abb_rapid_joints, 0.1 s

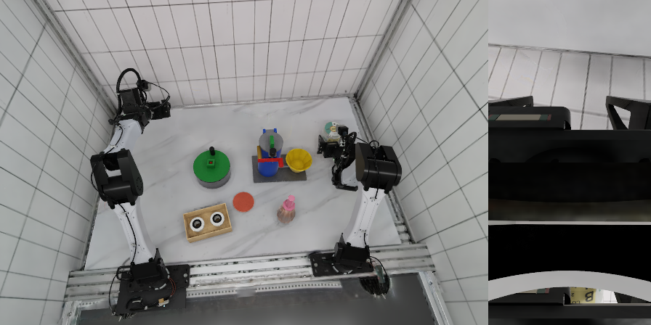R joints -14 126 43 72 -14 -3, 491 -381 42, 98 1 -20, -1 100 -1, 95. L joints 6 130 108 -14 15 0, 631 327 144, 80 -17 -57, 10 98 -16, 95. Camera -121 13 933, 50 -2 -86, -7 -100 -2
T_ROB_R: MoveAbsJ [-13.6,126.2,42.6,72.1,-13.7,-3.5], vmax, fine, tool0;
T_ROB_R: g_MoveTo 95.2;
T_ROB_L: MoveAbsJ [6.1,129.8,107.7,-14.2,14.7,0.0], vmax, fine, tool0;
T_ROB_L: g_MoveTo 94.6;

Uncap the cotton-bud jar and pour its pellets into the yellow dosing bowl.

T_ROB_R: MoveAbsJ [-13.5,127.4,44.1,71.1,-13.2,-3.0], vmax, fine, tool0;
